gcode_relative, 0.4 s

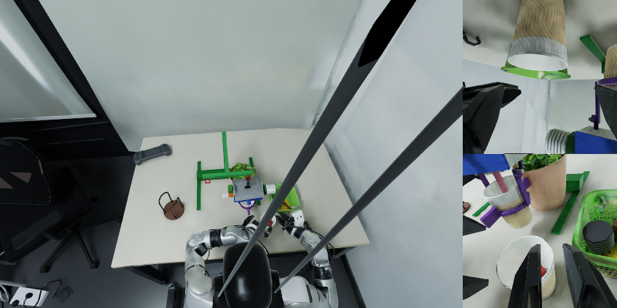R 294 -181 118, 80 52 -31, 47 -85 -23, 18. L 273 -98 118, 60 -52 -61, 60 79 -9, 82. Camera -59 41 1023, 62 -3 -78, -6 -100 -1

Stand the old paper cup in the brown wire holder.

T1 G91 G1 X10.7 Y-10.2 Z-4.5 A1.2 B0.4 C-1.2 S18.9
T2 G91 G1 X1.9 Y-6.8 Z-3.2 A2.6 B-0.4 C-1.4 S82.1
